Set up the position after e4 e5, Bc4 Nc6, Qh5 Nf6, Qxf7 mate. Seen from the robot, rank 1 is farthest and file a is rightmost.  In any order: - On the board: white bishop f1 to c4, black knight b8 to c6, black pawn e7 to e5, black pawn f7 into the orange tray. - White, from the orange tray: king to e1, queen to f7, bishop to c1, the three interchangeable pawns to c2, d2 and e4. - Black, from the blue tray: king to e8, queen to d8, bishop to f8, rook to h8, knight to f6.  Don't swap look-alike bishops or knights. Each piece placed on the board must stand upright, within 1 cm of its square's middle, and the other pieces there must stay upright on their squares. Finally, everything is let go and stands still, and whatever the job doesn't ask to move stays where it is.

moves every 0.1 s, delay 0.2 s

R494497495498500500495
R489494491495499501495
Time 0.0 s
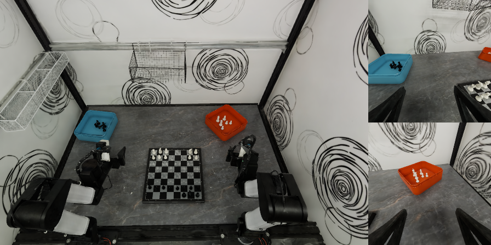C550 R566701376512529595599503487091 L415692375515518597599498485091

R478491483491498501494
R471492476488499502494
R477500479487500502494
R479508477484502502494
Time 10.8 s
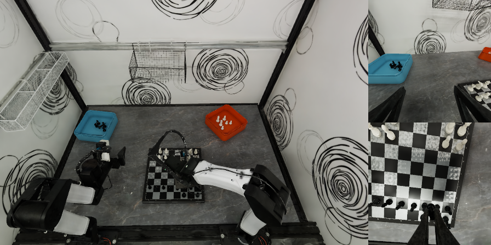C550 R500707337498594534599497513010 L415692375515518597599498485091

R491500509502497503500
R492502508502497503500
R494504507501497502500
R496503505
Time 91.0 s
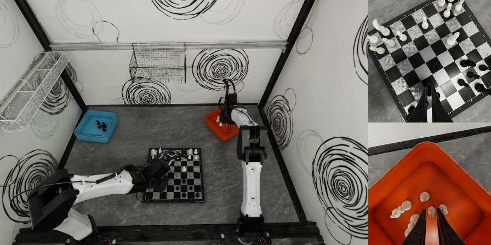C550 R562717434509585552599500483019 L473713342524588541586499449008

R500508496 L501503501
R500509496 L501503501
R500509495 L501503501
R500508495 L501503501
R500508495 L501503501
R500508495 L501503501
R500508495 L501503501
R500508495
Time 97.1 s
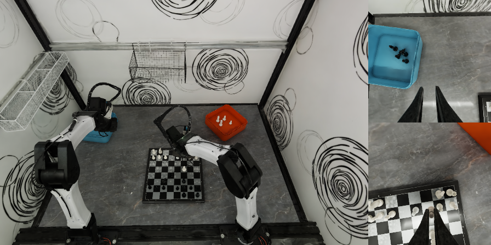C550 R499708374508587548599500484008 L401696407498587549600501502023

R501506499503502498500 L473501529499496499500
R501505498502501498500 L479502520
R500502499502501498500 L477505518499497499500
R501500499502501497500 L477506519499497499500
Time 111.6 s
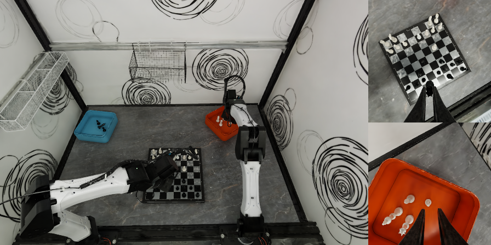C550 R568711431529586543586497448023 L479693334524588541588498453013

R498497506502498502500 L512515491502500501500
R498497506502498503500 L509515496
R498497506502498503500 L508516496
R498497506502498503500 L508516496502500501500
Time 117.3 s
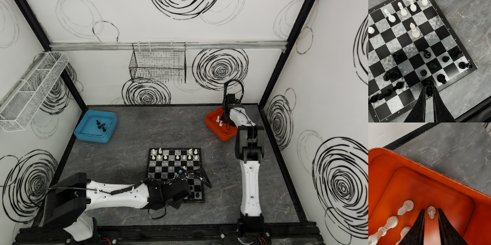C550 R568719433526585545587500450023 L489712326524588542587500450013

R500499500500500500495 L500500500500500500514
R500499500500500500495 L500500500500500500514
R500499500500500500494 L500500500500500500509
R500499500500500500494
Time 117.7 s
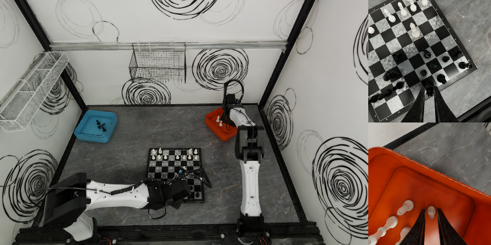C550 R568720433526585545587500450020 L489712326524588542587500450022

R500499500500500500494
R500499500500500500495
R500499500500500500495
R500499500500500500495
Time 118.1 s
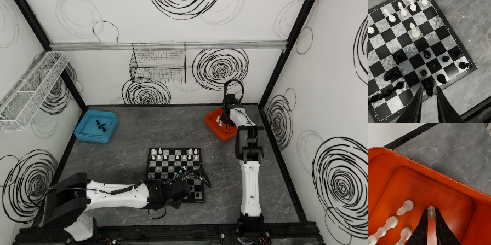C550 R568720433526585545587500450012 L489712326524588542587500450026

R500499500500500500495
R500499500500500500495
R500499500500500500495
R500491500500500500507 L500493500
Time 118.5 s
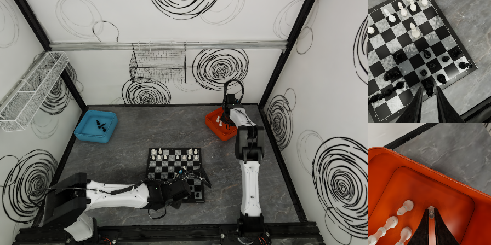C550 R568720433526585545587500450009 L489712326524588542587500450026

R500483500 L500485500
R500472500 L499475500
R500461500 L500464500
R494449494501496500500 L492454509500499498500
R487441486500493500500 L482450518500498498500
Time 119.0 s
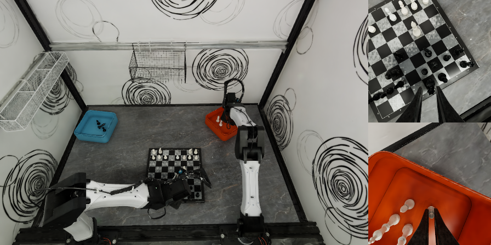C550 R568716433526586544587499450009 L488711326522588541587501450026

R479442478500488500500 L470460524499497499500
R473437476503485500500 L464472528498497501500
R466440474504482500500 L464482525497498502500
R474455482504486500500 L476488514497501502500
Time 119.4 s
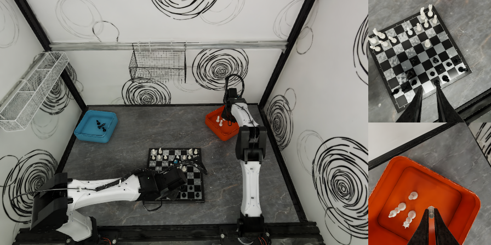C550 R566708430523587543590498455009 L483700333522587543589500455026

R474467483504486500500 L476491513497502501500
R474475481503485500500 L473493515497501500500
R470475476502483500500 L467493521497500500500
R475469487505487501500 L475493515
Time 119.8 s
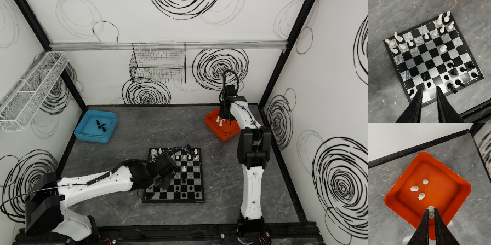C550 R558699423516587546595498469009 L475697340519588543591501459026

R474466489508486501500 L477494514497502500500
R474469485508485501500 L475495515497502499500
R470475478506483501500 L469495520497500499500
R475474486506486501500 L476494514
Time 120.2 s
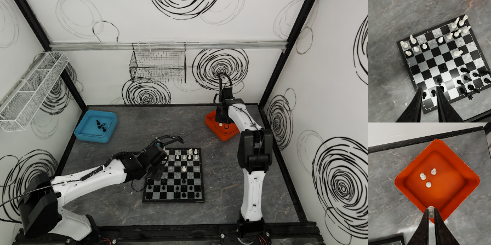C550 R551697416510588547598498483009 L466697348516589542593501463026

R473475488507486502500 L479492513498502499500
R472477486507485502500 L478492516498502499500
R469481479506483502500 L471492522498501498500
R474479486506486502500 L479491517
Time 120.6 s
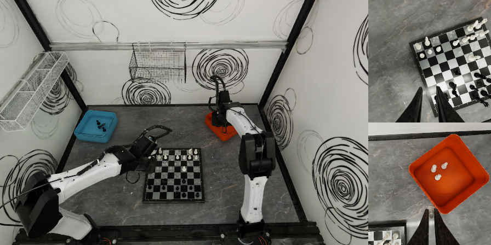C550 R544695410503588548600498497009 L456698355513590541594501467026

R473477487507486502500 L482491517499502498500
R473478485507485502500 L482490520499502498500
R469481478505482502500 L476490527499501498500
R475480484505486502500 L482491522
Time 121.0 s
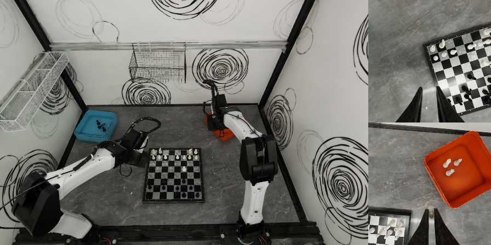C550 R537695404496588548599499511009 L447698361511591540596501470026

R474480485506486502500 L484491520499502498500
R473482482506485502500 L482491522499502498500
R468484476505482502500 L476490529499500498500
R474482483505486503500 L481491522
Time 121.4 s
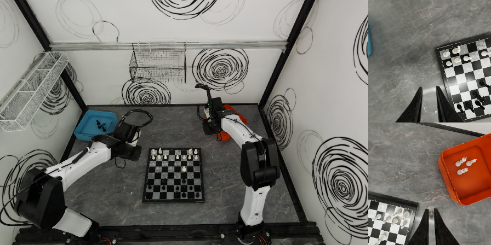C550 R529694398489588546597499526009 L438698368509592539597501474026

R474482484505486503500 L483491520499501498500
R473484482505485503500 L481491521499501498500
R468487476505482503500 L475490528499500498500
R474485481505486503500 L480491522
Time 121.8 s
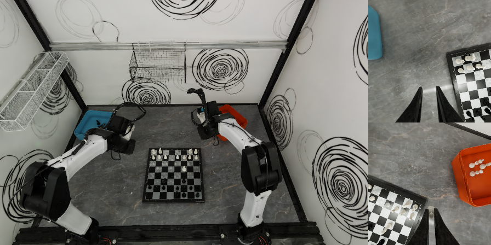C550 R522694392482588544592499539009 L430698376507592538598502478026

R474485482505486503500 L481492520499501498500
R473486482505485503500 L480492521499501498500
R468489476504483503500 L475491527499500497500
R475488481504486504500 L480491521
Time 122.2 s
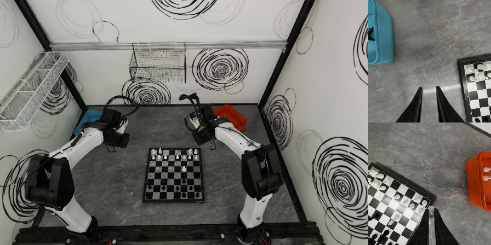C550 R514695385475588541584499554009 L421698384505593537598502482026

R475488481504486504500 L480491520499500498500
R474489481504485504500 L480492521499501498500
R469491476504483504500 L475491527499500497500
R473490480504486504500 L479493519
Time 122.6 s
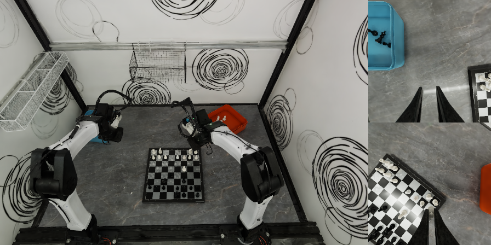C550 R507696380470588537577500564009 L413698391503593537599502486026

R474492480503486504500 L479493518499500497500
R473493480504485504500 L480492520498500497500
R469496475504482504500 L475491527499499497500
R475494479503486504500 L480493519
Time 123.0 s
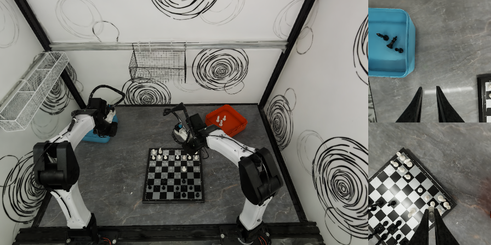C550 R500698374464588532567500574009 L404698399502593536599502490026

R475495480503486504500 L478496515498500498500
R474498481503486505500 L478496517497500498500
R469504475503483504500 L473495526498499497500
R475502480502486504500 L480497517499499497500
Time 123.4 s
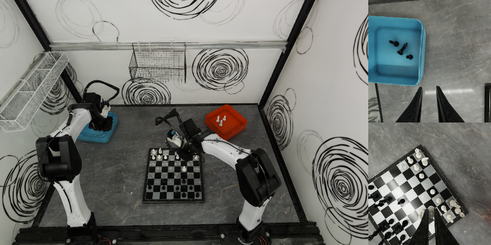C550 R493700367460587527556500583009 L396698406500594535600502494026

R478505484502488504500 L480504513498499497500
R481511487501490504500 L482508513497500497500
R481517485500490503500 L479509521498500497500
R483515486499491502500 L484508514498500497500
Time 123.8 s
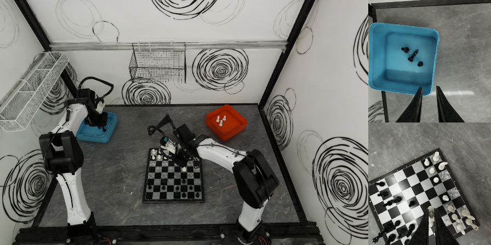C550 R486702362455586523544499590009 L387699414499594534600502498026

R487512490500493502500 L488510506498500497500
R491509495500495503500 L493508503499501497500
R493509495500497503500 L495507506501501497500
R493509495499497502500 L494506508501501497500
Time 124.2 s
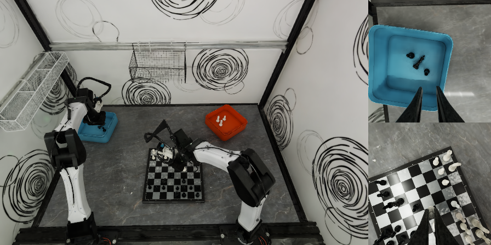C550 R483707359454586520538499593009 L382705418498595532600502500026

R494508494499497502500 L494504509502501497500
R494505495499497502500 L495499509503501497500
R495503495499498502500 L497498507503502497500
R495502495499498502500 L498498508504502498500
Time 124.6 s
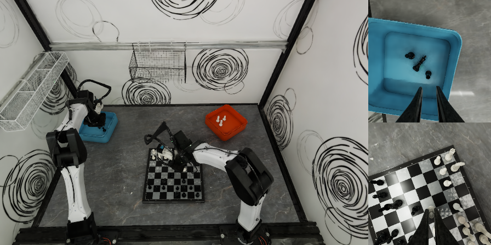C550 R482709359453586520536499593009 L380709419498596529600502501026

R495502494499498502500 L499500508504502498500
R496502494499498502500 L499503508503502498500
R496502494 L499505505502502497500
R496501494 L499506503501502497500
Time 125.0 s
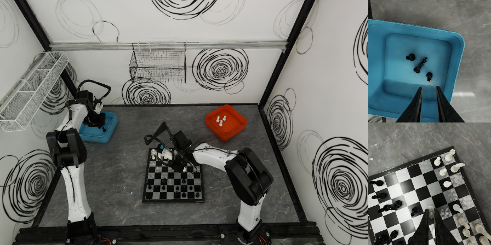C550 R482710359452586520536498593009 L380710420498595531600502501026

R496501495 L500503502501502497500
R496501495 L500501502501501497500
R496501494 L500501502501501497500
R496501494 L500501501501501497500
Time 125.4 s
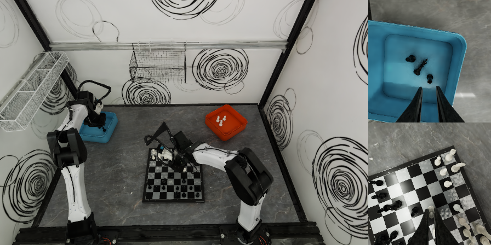C550 R482710359452586520536498593009 L379711421498595531600502501026

R496501494 L500501501501502497500
R496501494 L500501501501502497500
R496501494 L500501501501502497500
R497501495 L500501501501501497500
R498500497 L500501501501501497500
L500500501501501497500
L500500501501502497500
L500500501501502497500
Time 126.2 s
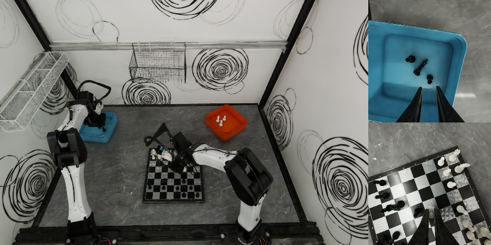C550 R481710357451585518535500594009 L379711421498595531600502501026

L500500501501502497500
L500500501501501497500
R500504500 L500507502501501497500
R500507500 L500512503501501497500
R500509500 L500514503501502497500
R499510501 L500514503501502497500
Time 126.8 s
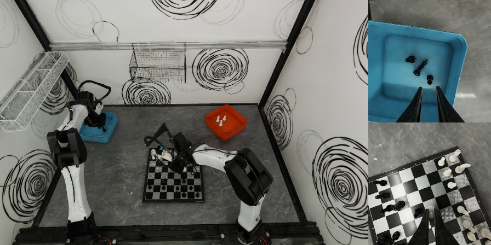C550 R481711357451585518534500594009 L379712421498595531600502501026

R499510501 L500512503501502497500
R499510501 L500511503501501497500
R500509501 L500510503501501497500
R499508501 L500510502501501497500
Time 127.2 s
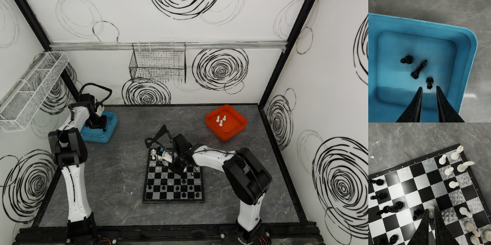C550 R481713357451585518534500594009 L379716421498595531600502501026

R499508501 L500510502501502497500
R500507501 L500507501501502497500
R500505500 L500505502502501497500
R500504500 L500503502501501497500
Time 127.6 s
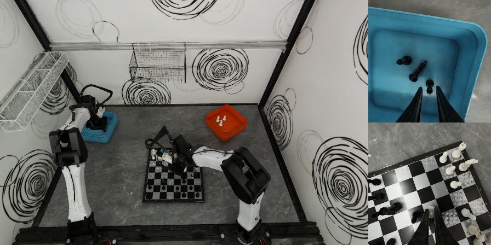C550 R481715357450585518534500594009 L379718421498595531600502501026

R500503500 L500501502501501497500
R500503500 L500499502502502497500
R500503500 L500498503502502497500
R500503500 L500498502502502497500
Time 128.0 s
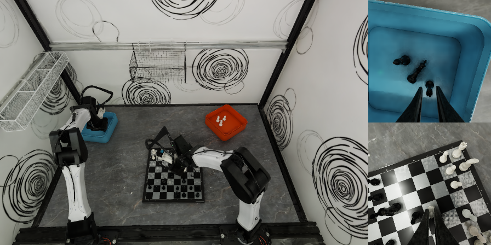C550 R481715357450585519534500594009 L379720421498595531600502501026

R500503500 L500498502501501497500
R500502500 L500498502501501497500
L500498502501501497500
L500498502501502497500
L500498502501502497500
L499498502
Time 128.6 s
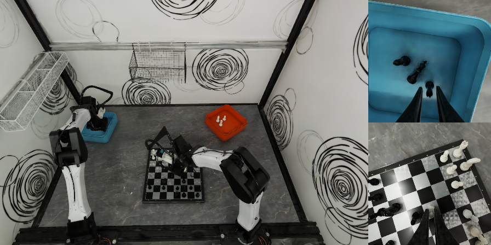C550 R481716357450585518534500594009 L379720421498595531600502501026

L500497502
L500496502
L500496502
L500496502
L500496502
L500497502
L500497502
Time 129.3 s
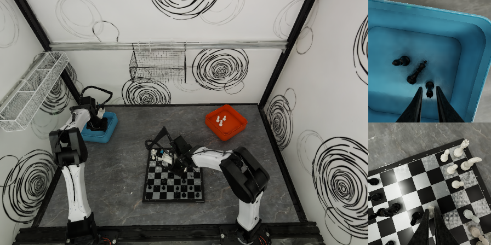C550 R481716357451585518534500594009 L379720421499595531600501500026

L500497502
L500497502
L500497502
L500497502
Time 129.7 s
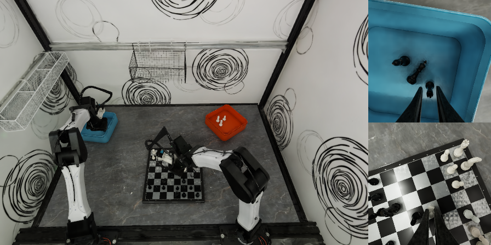C550 R481716357451585518534500594009 L379720421500595531600500500026

L500498501
hold
hold
R500500501500500500515 L500499500500500500495
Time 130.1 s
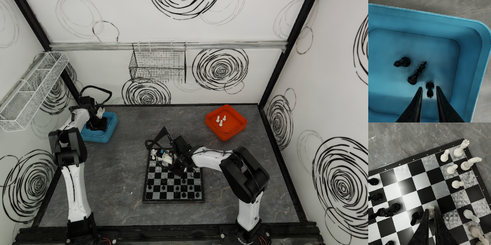C550 R481716357451585518534500594009 L379720422501595532600499499026

R500500501500500500515 L501499500500500500495
R500499501500500500509 L500500499500500500494
L500499500500500500494
L500500500500500500494
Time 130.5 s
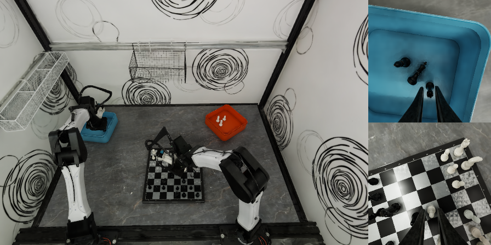C550 R481716357451585518534500594023 L379720422501595532600499499021

L500500499500500500494
L500499499500500500494
L500499500500500500495
L501500500500500500495
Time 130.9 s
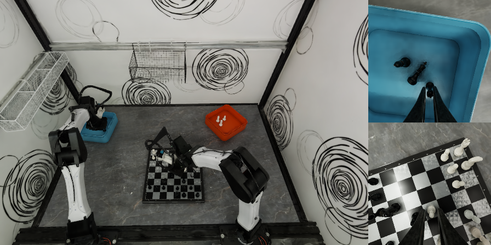C550 R481716357451585518534500594023 L379720422501595532600499499013

L501499500500500500495
L500499499500500500495
L500499500500500500495
R501492500 L501492499500500500507
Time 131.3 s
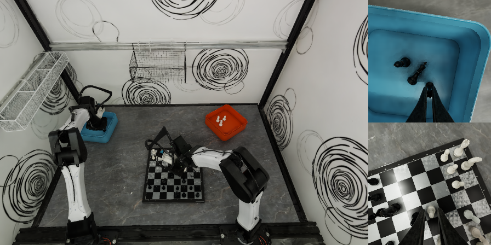C550 R481716357451585518534500594023 L379720422501595532600499499010

R501485500 L500484499
R501475500 L501473499
R501467499 L501466498
R509458506501502501500 L504455493
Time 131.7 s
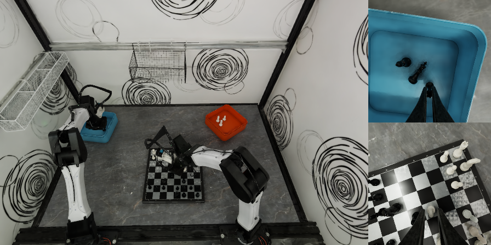C550 R480715357451586517534501594023 L379718422501595532600499499010

R518451514501505501500 L507447487498501500500
R526458522502507502500 L515450477498503500500
R533470527501509501500 L522455469498505500500
R535481525500508501500 L527460460498506500500
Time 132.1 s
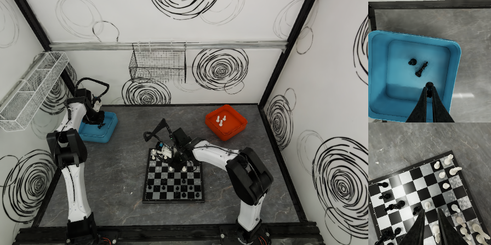C550 R483703363451585521539500592023 L379705422500594533600500499010

R523487514500504501500 L524465471500506500500
R521487516501504502500 L526470473502507500500
R522488519501505502500 L528479471503507500500
R526487525501506503500 L531486462502508500500
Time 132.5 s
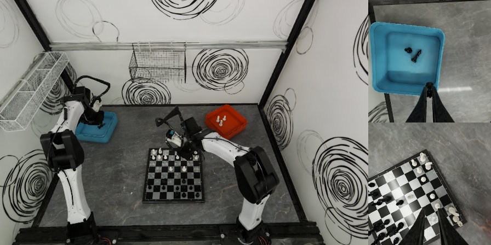C550 R492700370454585525548500588023 L384698413502595530600499495010

R521489521501505502500 L525482476505507501500
R520495520500505502500 L525478482507507501500
R521500521499505501500 L525480481508507501500
R525503525499506502500 L530486470505508500500
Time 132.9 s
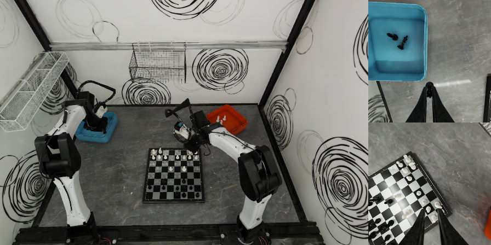C550 R500696379456584531555499583023 L392698402505596526599498488010

R521502520500505501500 L525486476505506500500
R521500521500505502500 L525484478506506500500
R521498524501505502500 L525486476507507500500
R524498529501506502500 L529489468505508500500
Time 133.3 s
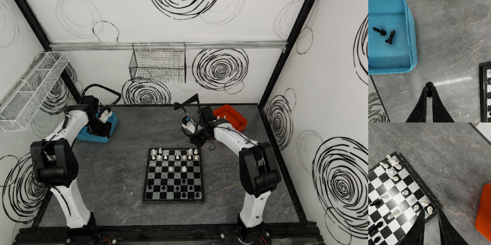C550 R508697386458584534562499578023 L400697394507596526598498481010

R521500522500505501500 L524488476505506500500
R521501521500505501500 L524487478506506500500
R522501522500505502500 L525490475505506500500
R526501527500507502500 L529493466504507500500
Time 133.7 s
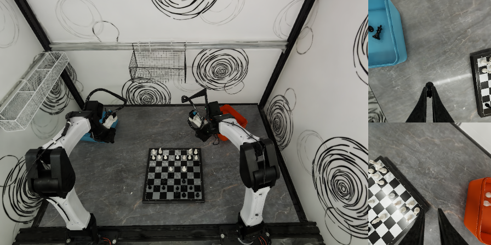C550 R516696395460583538568499573023 L408695385509596527597498474010

R521501521500505502500 L524492474504506500500
R521501521500506501500 L522492475504505500500
R521500521500506502500 L522494473504505500500
R525500527500508502500 L526496465503505500500
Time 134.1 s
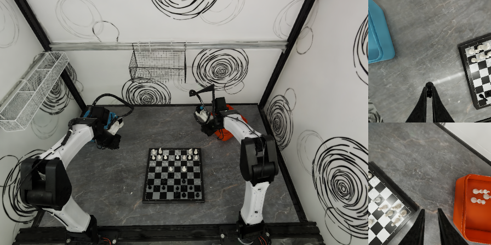C550 R524697403463583542574499567023 L416695376511596527594499466010

R522501521499506502500 L521495472503504500500
R524502521499507502500 L520494474504503500500
R523502522499508502500 L520498472503503500500
R526502527499509502500 L524502465502504500500
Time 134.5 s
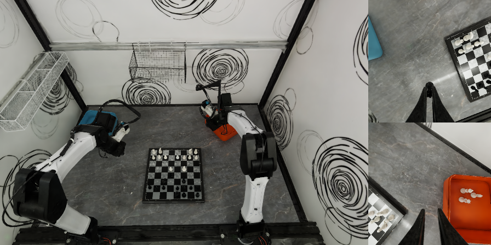C550 R531696412466582546578498562023 L424694367514595527591498459010

R521502520499508502500 L519499473502503500500
R524504520499508502500 L518500474503503500500
R525506521498509501500 L519502472503503500500
R529506528499510501500 L522505464502504501500
